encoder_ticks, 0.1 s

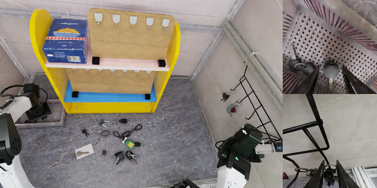R joints -40 50 49 -22 46 32, 131 -574 305, 4 -96 -29, -96 4 -26, 28. L joints 11 124 87 -41 -7 -20, 440 408 18, 20 14 -97, 54 -84 -1, 53. Camera 1 2 861, 57 -16 -81, -9 -99 14
1598,2621,2608,1795,2568,2416,28,2177,3460,3042,1582,1973,1817,53

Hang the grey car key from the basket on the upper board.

1597,2624,2603,1790,2559,2414,18,2177,3460,3042,1582,1973,1817,54
